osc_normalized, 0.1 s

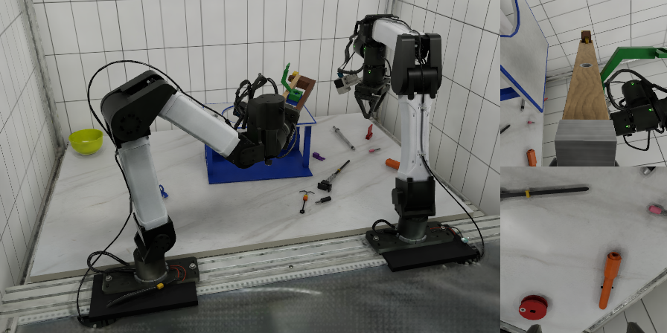R 348 -348 189, -1 -6 -100, 65 -76 4, 51. L 220 -56 263, 87 -49 0, -13 -22 97, 24. Camera -759 259 685, 85 -19 -49, -22 -98 0

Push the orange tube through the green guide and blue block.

[-0.002, -0.051, -0.061, -0.036, 0.058, -0.020, -0.13, 0.000, 0.000, 0.000, 0.000, 0.000, 0.000, 1.00]
